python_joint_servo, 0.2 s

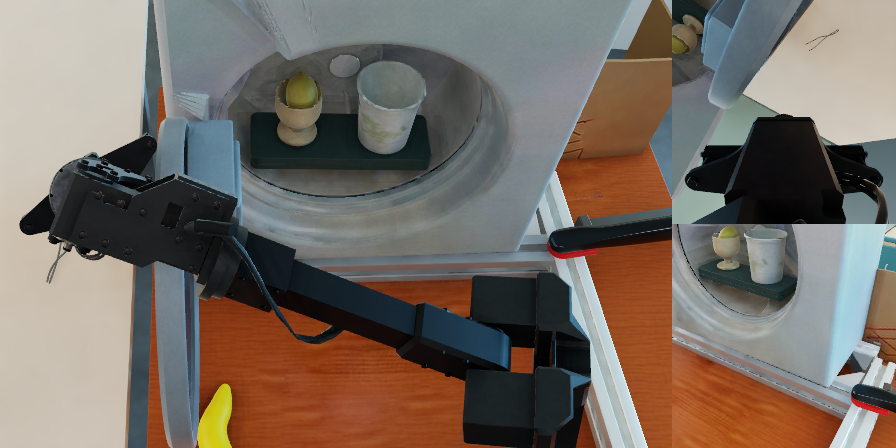R joints 78 13 -32 140 -88 33, 184 357 355, 70 16 -69, -49 81 -31, 0. Camera -207 247 842, 58 -10 -81, -6 -99 9
arm.servo_j([1.361, 0.223, -0.567, 2.437, -1.533, 0.575])
arm.gripper.move(0.000)

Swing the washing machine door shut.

arm.servo_j([1.389, 0.205, -0.541, 2.458, -1.554, 0.576])
